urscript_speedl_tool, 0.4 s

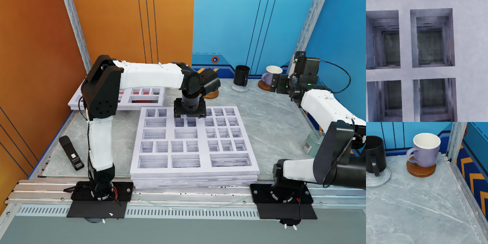R 409 434 715, 24 39 89, 97 -4 -24, 93. L 30 544 640, 1 90 43, 100 -2 1, 70. Camera 676, 1 67 74, 100 -1 0

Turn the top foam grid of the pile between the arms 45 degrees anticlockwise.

speedl(in_tool([0.000, 0.000, 0.000, 0.00, 0.00, 0.00]), a=5) # right
rq_move(0) # right
speedl(in_tool([-0.091, 0.090, -0.045, -0.01, 0.00, 0.00]), a=5) # left
rq_move(61) # left
